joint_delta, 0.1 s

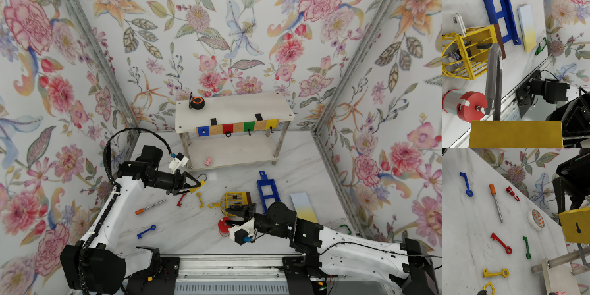R joints 65 51 29 9 -7 -51, 121 12 228, 29 93 -24, 68 -3 73, 38. L joints -7 73 68 -68 58 -10, 219 135 255, 6 -86 -50, -15 -51 85, 54. Camera -110 31 878, 64 1 -77, 0 -100 -1

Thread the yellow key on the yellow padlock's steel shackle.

R575555596394675643499 L546569613328431696459
